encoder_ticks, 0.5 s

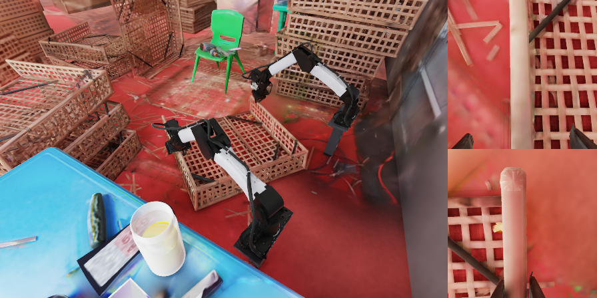R joints 0 157 115 -33 10 27, 550 -423 -120, 27 -16 -95, -47 -88 2, 17. L joints -12 168 130 -16 11 11, 629 233 -114, 53 -30 -79, -46 -88 3, 75. Camera -121 790 738, 45 -57 -69, -78 -62 0
2051,3837,3356,1676,2160,2354,17,1910,3959,3522,1869,2175,2176,75

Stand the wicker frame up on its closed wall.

2050,3836,3367,1659,2148,2345,0,1907,4003,3581,1870,2161,2169,75
